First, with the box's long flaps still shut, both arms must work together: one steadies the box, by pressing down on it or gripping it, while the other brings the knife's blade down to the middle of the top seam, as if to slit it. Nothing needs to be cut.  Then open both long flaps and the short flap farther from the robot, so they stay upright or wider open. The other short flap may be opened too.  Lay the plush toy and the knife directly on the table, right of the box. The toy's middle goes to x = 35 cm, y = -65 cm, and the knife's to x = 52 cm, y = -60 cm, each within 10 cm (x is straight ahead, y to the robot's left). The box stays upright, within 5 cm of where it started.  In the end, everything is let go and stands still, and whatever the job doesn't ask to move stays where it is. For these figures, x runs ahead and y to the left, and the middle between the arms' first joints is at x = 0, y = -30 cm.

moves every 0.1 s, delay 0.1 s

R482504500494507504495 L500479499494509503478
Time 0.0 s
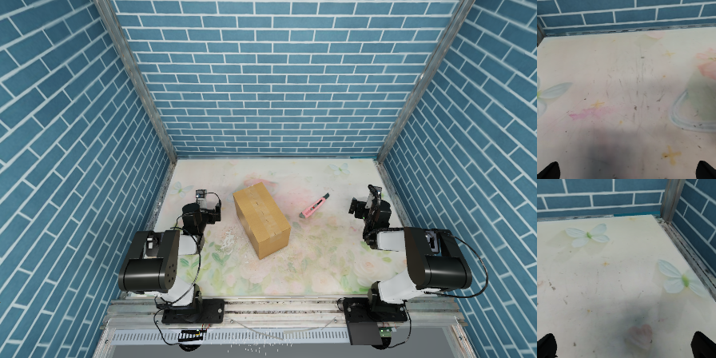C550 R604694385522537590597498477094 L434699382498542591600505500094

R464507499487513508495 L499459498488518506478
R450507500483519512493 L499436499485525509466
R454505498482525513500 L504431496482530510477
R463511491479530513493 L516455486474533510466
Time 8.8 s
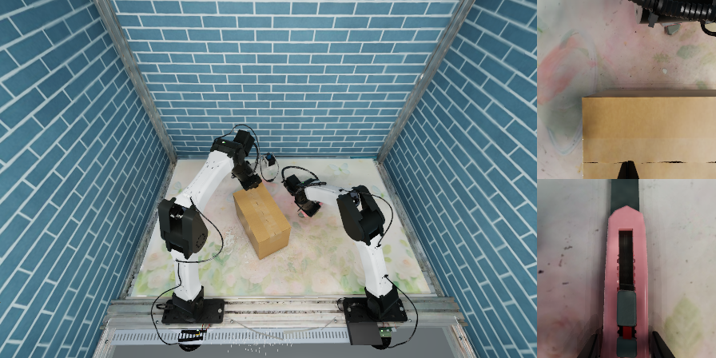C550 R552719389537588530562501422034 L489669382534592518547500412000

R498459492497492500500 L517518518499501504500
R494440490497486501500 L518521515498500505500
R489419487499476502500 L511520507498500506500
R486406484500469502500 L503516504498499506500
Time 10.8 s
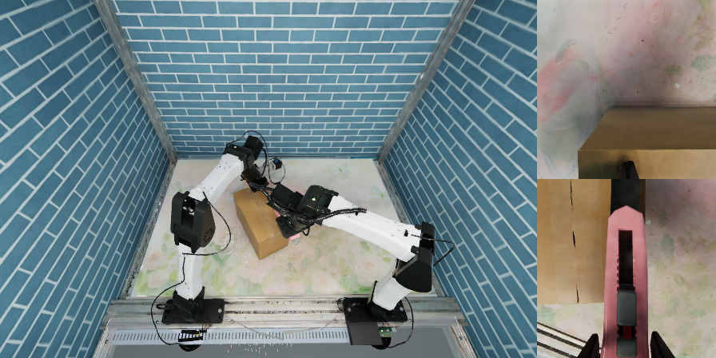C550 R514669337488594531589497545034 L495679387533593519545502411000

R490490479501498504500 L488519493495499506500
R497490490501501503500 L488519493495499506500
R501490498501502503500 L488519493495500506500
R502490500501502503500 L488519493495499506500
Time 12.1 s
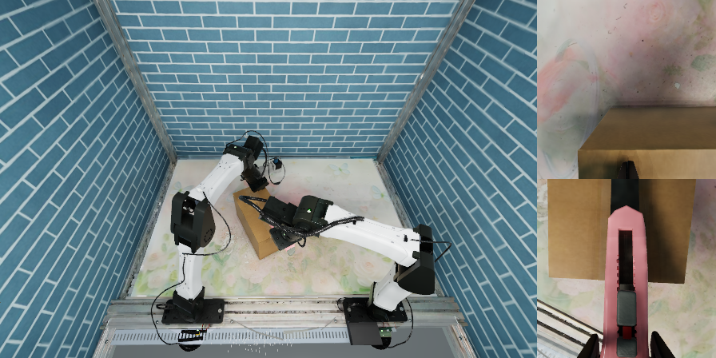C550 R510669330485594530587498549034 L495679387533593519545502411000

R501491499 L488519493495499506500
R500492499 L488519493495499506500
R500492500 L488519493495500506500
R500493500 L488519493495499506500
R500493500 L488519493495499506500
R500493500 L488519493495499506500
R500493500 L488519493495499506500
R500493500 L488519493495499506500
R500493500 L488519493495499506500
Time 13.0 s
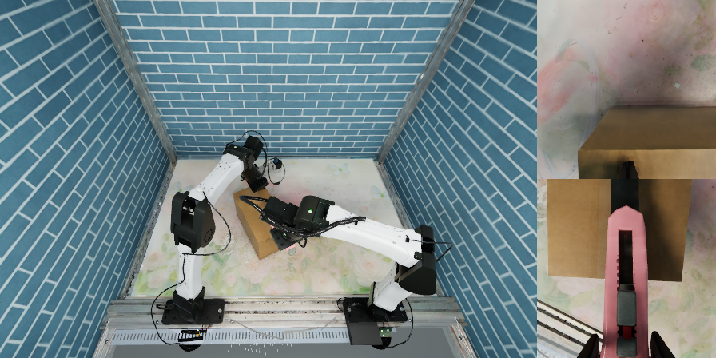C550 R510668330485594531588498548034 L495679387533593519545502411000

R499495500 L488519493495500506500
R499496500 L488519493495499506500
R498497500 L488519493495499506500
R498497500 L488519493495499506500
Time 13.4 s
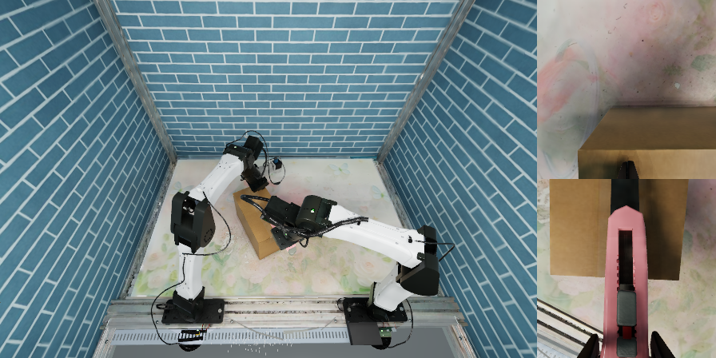C550 R511667330484594532588499548034 L495679387533593519545502411000

R496501502497500500500 L488519493495499506500
R494505505494500498500 L488519493495499506500
R492510506493500497500 L488519493495499506500
R491517507491500495500 L488519493495499506500
R493522506492499495500 L488519493495499506500
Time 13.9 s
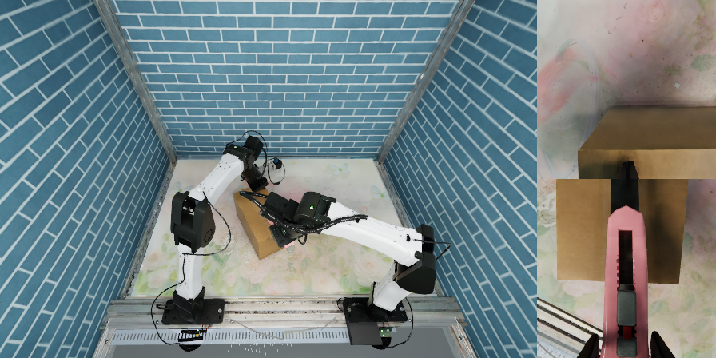C550 R509666332484594530588500547034 L495679387533593519545502411000

R493521505493499496500 L488519493495499506500
R493518505495498498500 L488519493495499506500
R491518507496498499500 L488519493495499506500
R491515506497498500500 L488519493495500506500
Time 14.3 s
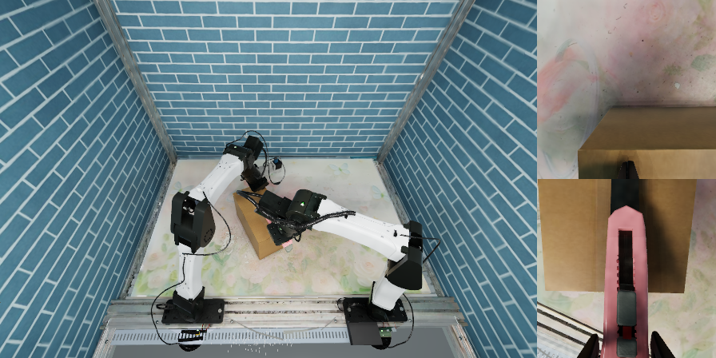C550 R509670333488596527589499546034 L495679387533593519545502411000

R492514504497498500500 L488519493495499506500
R493512502497498499500 L488519493495499506500
R495512501497498499500 L488519493495499506500
R495512501496498499500 L488519493495499506500
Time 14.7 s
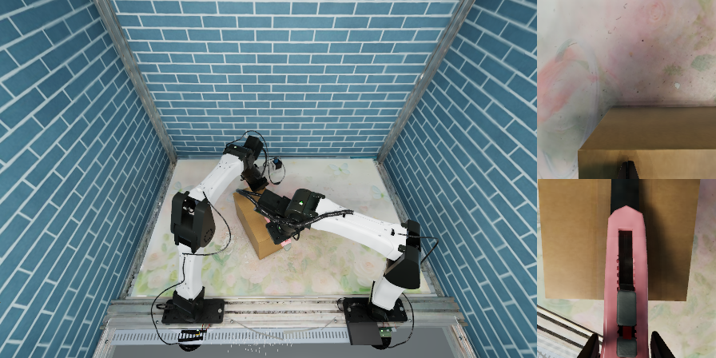C550 R508671334487595527588499547034 L495679387533593519545502411000

R495512501497498499500 L488519493495499506500
R495512500497498499500 L488519493495499506500
R495512500497499499500 L488519493495499506500
R496512501497499499500 L488519493495499506500
R496512501497499499500 L488519493495500506500
R496512500497499499500 L488519493495499506500
R496512500497499499500 L488519493495499506500
R496512500497499499500 L488519493495499506500
R496512500497499498500 L488519493495499506500
R496512500497499498500 L488519493495499506500
R497511500497499498500 L488519493495499506500
R497509500497499499500 L488519493495499506500
R497508500497499499500 L488519493495499506500
R497508500497499499500 L488519493495499506500
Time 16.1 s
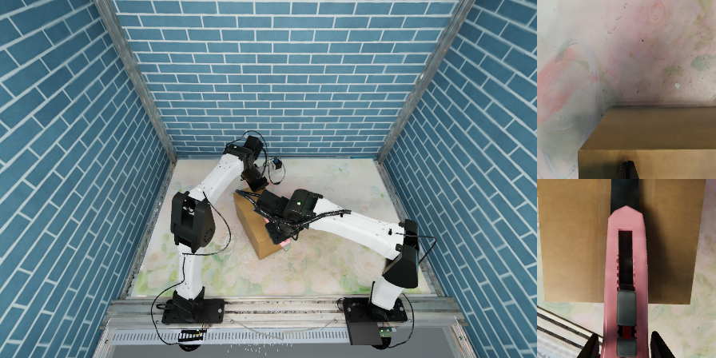C550 R507672334487596526588499547034 L495679387533593519545502411000

R498508500 L488519493495499506500
R498508500 L488519493495499506500
R498507501 L488519493495499506500
R498507501 L488519493495499506500
R498507501 L488519493495499506500
R498507500 L488519493495499506500
R497507500 L488519493495499506500
R498506500 L488519493495499506500
R498505500 L488519493495499506500
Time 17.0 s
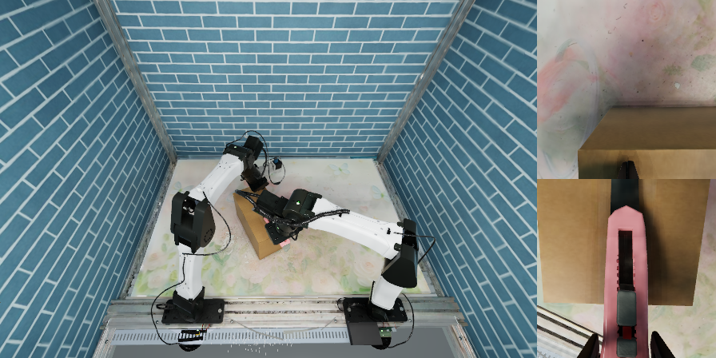C550 R507673334487596525588499547034 L495679387533593519545502411000

R498505500 L488519493495499506500
R498507501 L488519493495499506500
R498510501 L488519493495499506500
R497512501 L488519493495499506500
R498514502 L488519493495499506500
R499513501 L488519493495499506500
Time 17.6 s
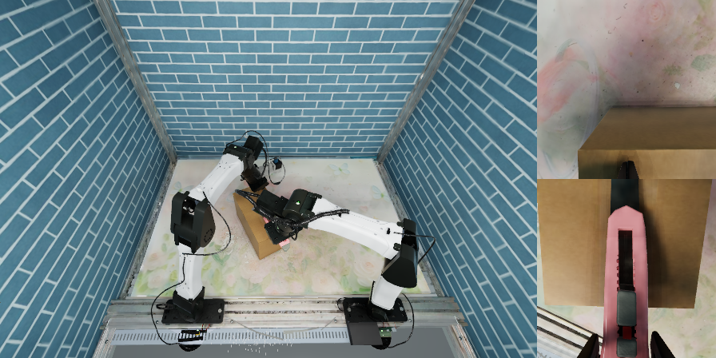C550 R506673335487596525588500547034 L495679387533593519545502411000

R500512500 L488519493495499506500
R500511499 L488519493495499506500
R501511499498499498500 L488519493495499506500
R501511499498499498500 L488519493495499506500
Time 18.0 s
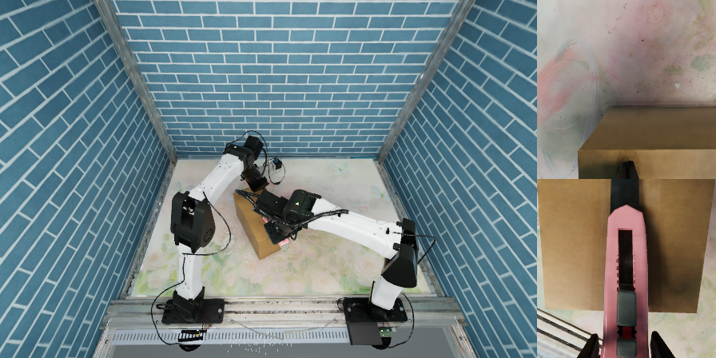C550 R506673335486596526588500547034 L495679387533593519545502411000

R501511499498499498500 L488519493495499506500
R502510499498499498500 L488519493495499506500
R502510498498499498500 L488519493495499506500
R502509498498499497500 L488519493495499506500
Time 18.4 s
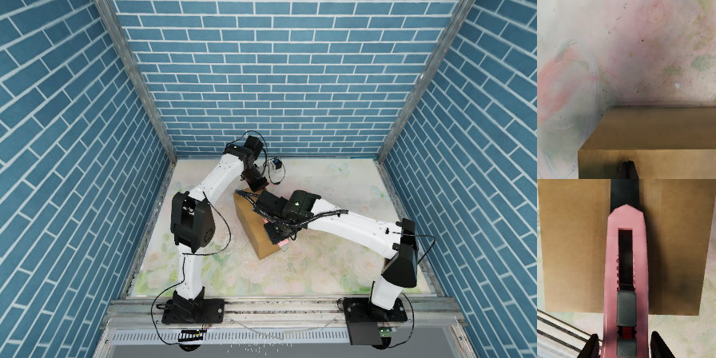C550 R506674335485596526588501547034 L495679387533593519545502411000

R503509498498499497500 L488519493495499506500
R503509498498499497500 L488519493495499506500
R503509498498499497500 L488519493495499506500
R503509498498499497500 L488519493495499506500
R503509498498499497500 L488519493495499506500
R503508498498499497500 L488519493495499506500
R503508498498499498500 L488519493495499506500
R502507498498499498500 L488519493495499506500
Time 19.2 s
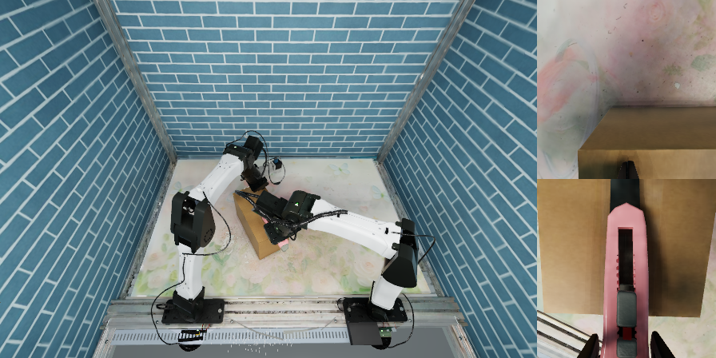C550 R506675335486596526588500547034 L495679387533593519545502411000

R502506498498499498500 L488519493495499506500
R502504498 L488519493495499506500
R502504498 L488519493495499506500
R502504498 L488519493495499506500
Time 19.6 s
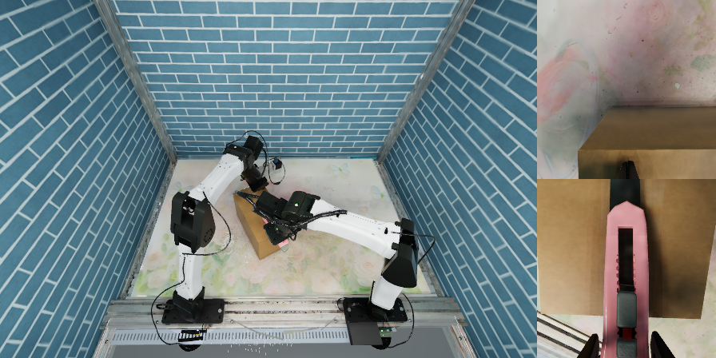C550 R506675335486596526588500548034 L495679387533593519545502411000

R502504498 L488519493495499506500
R502504498 L488519493495499506500
R502504498 L488519493495499506500
R502503499 L489519493495500506500
R505491503500502500500 L488519493495499506500
R509479507503503501500 L488519493495499506500
R519479517504504501500 L488519493495499506500
R526480526505504503500 L488519493495499506500
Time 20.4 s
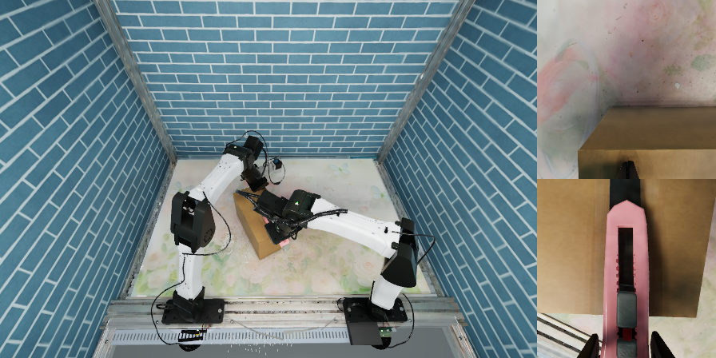C550 R507675336488596524588499547034 L495679387533593519545502411000

R531481534506503504500 L488519493495499506500
R523481523506501505500 L488518493495499506500
R518481523507499506500 L488519493495499506500
R517482525508499507500 L488519493495499506500
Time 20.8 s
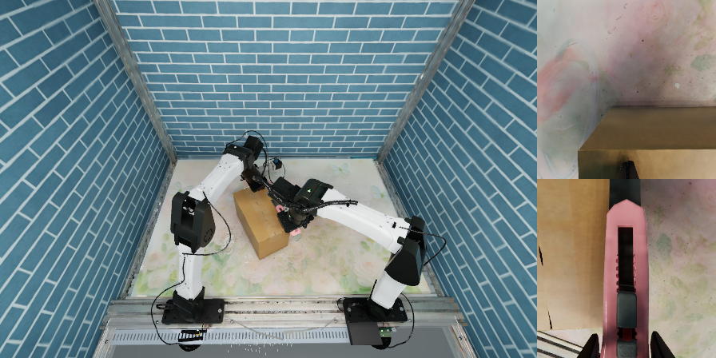C550 R518674345491596526591497542034 L495679387533593519545502411000

R522483531508499507500 L488519493495499506500
R517482527508500507500 L488519493495499506500
R515482527509499508500 L488519493495500506500
R516484528509498508500 L488519493495499506500
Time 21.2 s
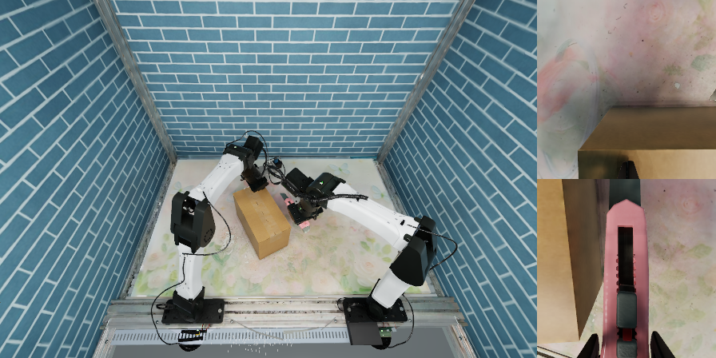C550 R527675353491596527591497541034 L495679387533593519545502411000

R521486533509499507500 L488519493495499506500
R515484528509499507500 L488519493495499506500
R513486527509498507500 L488519493495499506500
R514488528509498507500 L488519493495499506500
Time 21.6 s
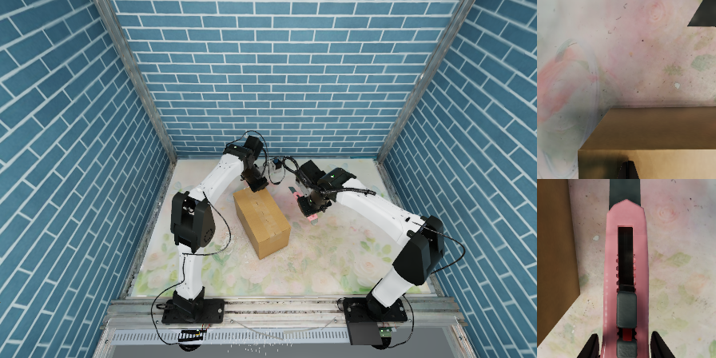C550 R535676361490595529592498539034 L495679387533593519545502411000

R519490533509498507500 L488519493495499506500
R514487528509499506500 L488518493495499506500
R512490528509498505500 L488519493495499506500
R512495529509497505500 L488519493495499506500
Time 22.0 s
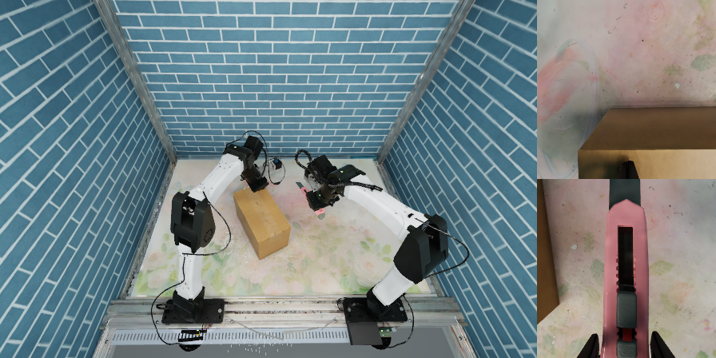C550 R543678368488595530592499538034 L495679387533593519545502411000

R517502533508497505500 L488519493495499506500
R513500528507498504500 L488519493495499506500
R511503529507498503500 L488519493495499506500
R511506531507497503500 L488519493495500506500
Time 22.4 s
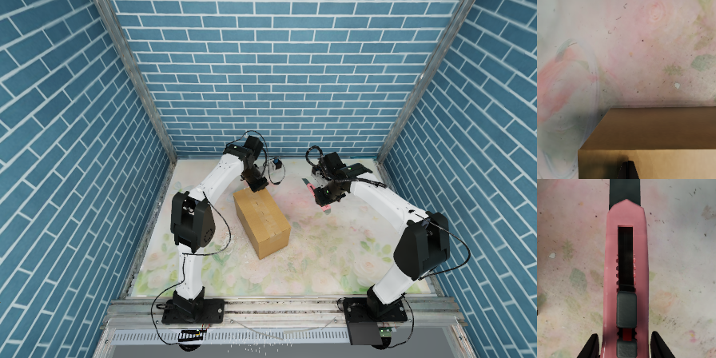C550 R551681374487594532592500538034 L495679387533593519545502411000

R515511534507497504500 L488519493495499506500
R513507529506498503500 L488519493495499506500
R512506530507498503500 L488519493495499506500
R511506532507497503500 L489519493495499506500
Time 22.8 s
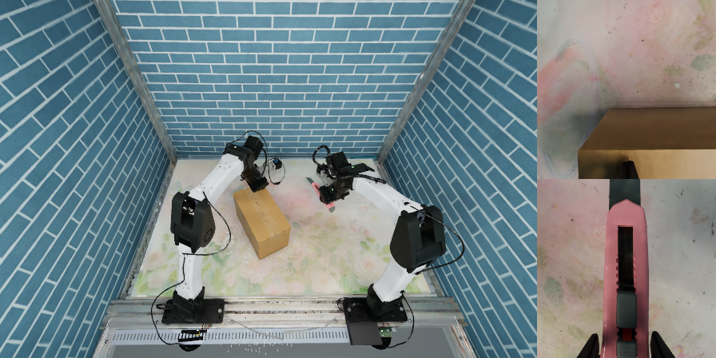C550 R557687381487594531592500538034 L495679387533593519545502411000

R515509536507497503500 L488519493495499506500
R512506531507498503500 L488519493495499506500
R513504533508498503500 L488519493495500506500
R512502536509498503500 L488519493495499506500
